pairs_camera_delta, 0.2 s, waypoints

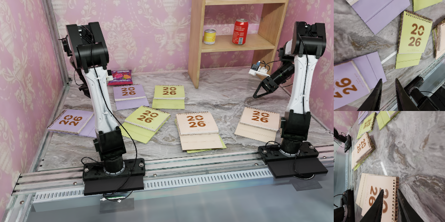R 399 -71 1167, -73 65 23, 27 -3 96, 29. L -259 -42 1058, 37 80 47, 85 -10 -51, 28. Camera 657, 0 -83 -55

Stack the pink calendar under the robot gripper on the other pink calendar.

R: position x=+9 y=+12 z=+0 rotation rx=-3.8 ry=+0.0 rz=+0.0 grip=+1 | L: rotation rx=+0.1 ry=+0.0 rz=+0.1 grip=+1
